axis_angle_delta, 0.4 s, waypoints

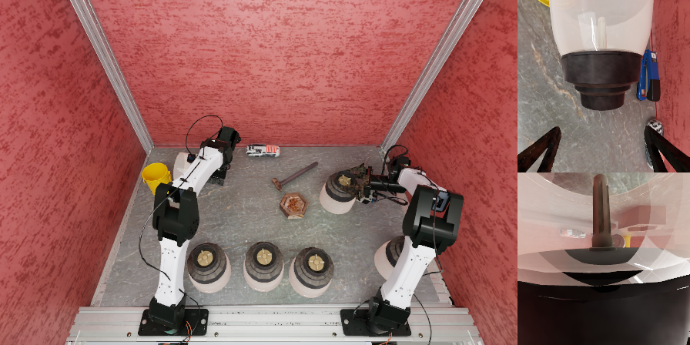R 441 -272 143, 33 90 -29, -94 35 1, 77. L 508 220 121, 43 29 -86, 90 -15 40, 94. Camera -116 59 882, 62 -1 -78, 0 -100 1

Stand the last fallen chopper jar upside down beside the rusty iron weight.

right position: 0.1 0.0 0.0; rotation: -0.33 -0.92 0.20 0.5; gripper: 5.8
left position: 2.6 2.5 -5.2; rotation: 0.59 0.36 0.72 0.8; gripper: 9.5
